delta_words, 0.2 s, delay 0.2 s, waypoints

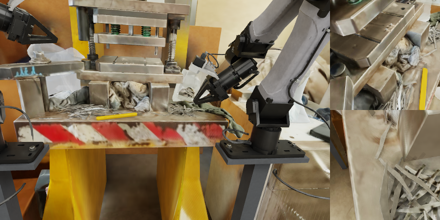R 118 210 636, -72 69 11, 8 -8 99, 5. L -289 41 560, 67 38 64, 63 16 -76, 28. Camera 274, 2 37 93, 100 -6 0

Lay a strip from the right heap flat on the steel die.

R left 51 up 55 near 2 tipaway 3 cw 21 tipleft 11 close 5 L near 1 tipaway 0
